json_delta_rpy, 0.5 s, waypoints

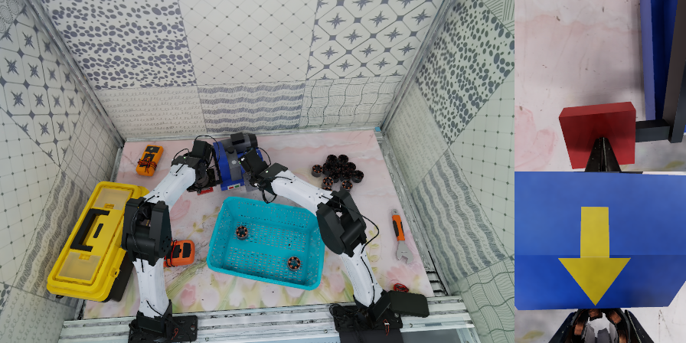R 470 2 84, 56 9 -82, 21 -98 4, 42. L 465 199 70, 33 5 -94, 13 -99 0, 2. Camera -108 22 995, 56 -2 -83, -6 -100 -1

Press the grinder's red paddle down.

{"right": {"position": {"x": -0.5, "y": 1.6, "z": 1.6}, "rotation": {"roll": 0.7, "pitch": 0.1, "yaw": 0.2}, "grip": 0.33}, "left": {"position": {"x": -0.2, "y": -0.9, "z": -30.0}, "rotation": {"roll": 0.0, "pitch": 1.9, "yaw": -0.1}}}
